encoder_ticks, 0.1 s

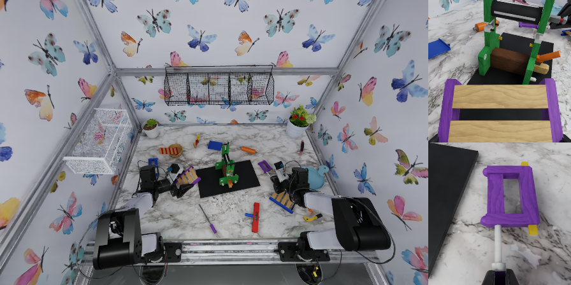R joints 2 82 22 18 -17 -16, 323 -241 38, 69 33 -64, 42 -91 -1, 10. L joints 6 75 25 9 62 33, 282 191 119, 45 -83 -32, -86 -50 8, 83. Camera -117 68 881, 63 0 -78, -1 -100 0
2067,2981,2293,2249,1849,1872,10,2121,2906,2330,2148,2750,2428,83

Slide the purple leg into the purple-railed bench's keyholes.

2067,2945,2323,2196,1849,1872,0,2121,2906,2330,2148,2750,2428,42
